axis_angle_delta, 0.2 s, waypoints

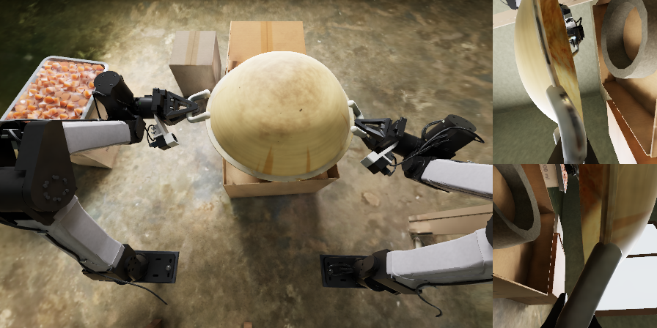R 377 -289 308, 47 88 -1, 7 -3 100, 12. L 410 156 329, 2 -100 -2, 19 2 -98, 12. Camera 93 2 762, 34 2 -94, 2 -100 -1

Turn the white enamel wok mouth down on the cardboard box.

right position: 1.2 -0.3 -1.0; rotation: -0.53 -0.67 -0.52 4.7; gripper: 0.1
left position: 1.4 -0.3 -1.2; rotation: 0.02 -0.28 0.96 6.8; gripper: 0.0
